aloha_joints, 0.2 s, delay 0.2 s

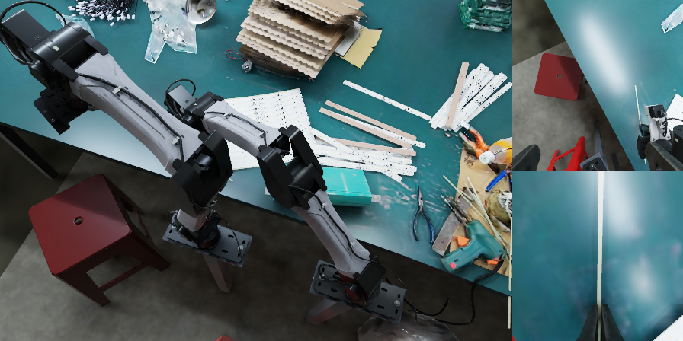R joints 66 142 124 -56 0 -3, 214 308 14, 9 24 -97, 93 -36 0, 4. L joints 74 77 100 -85 7 10, 94 455 303, 24 40 -88, 88 -47 2, 92. Camera -211 -1 885, 43 14 -89, 33 -94 1
[1.290, 1.346, 1.741, -1.476, 0.128, 0.182, 1.00, 1.159, 2.486, 2.164, -0.984, -0.008, -0.050, 0.04]

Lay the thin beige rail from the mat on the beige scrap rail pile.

[1.290, 1.346, 1.741, -1.476, 0.128, 0.182, 1.00, 1.223, 2.466, 2.199, -1.047, 0.005, 0.022, 0.00]
